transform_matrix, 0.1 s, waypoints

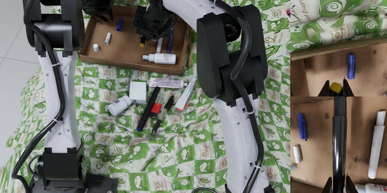R 439 110 77, 21 30 -93, 5 -95 -30, 17. L 500 239 66, 17 -25 -95, 1 -97 26, 17. Camera -118 -2 713, 49 10 -87, 20 -98 0
right matrix: 0.976 0.048 0.210 0.439 -0.018 -0.954 0.300 0.110 0.215 -0.296 -0.931 0.077; gripper: 0.017
left matrix: 0.985 0.005 0.174 0.500 0.050 -0.966 -0.253 0.239 0.167 0.258 -0.952 0.066; gripper: 0.017

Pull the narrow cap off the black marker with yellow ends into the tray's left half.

right matrix: 0.981 0.025 0.193 0.449 -0.017 -0.977 0.212 0.097 0.194 -0.211 -0.958 0.035; gripper: 0.011
left matrix: 0.991 0.010 0.137 0.499 0.033 -0.985 -0.168 0.248 0.133 0.171 -0.976 0.042; gripper: 0.011
